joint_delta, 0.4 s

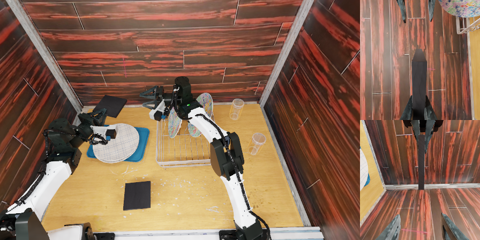R joints 25 134 123 9 -62 -91, 487 89 321, 5 100 -3, 3 3 100, 55. L joints 2 73 50 20 30 93, 415 242 327, 89 -46 -5, -3 5 -100, 12. Camera -110 -69 898, 64 0 -77, -2 -100 -2

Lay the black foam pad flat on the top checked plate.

R486507624330535449501 L521538442539488521488
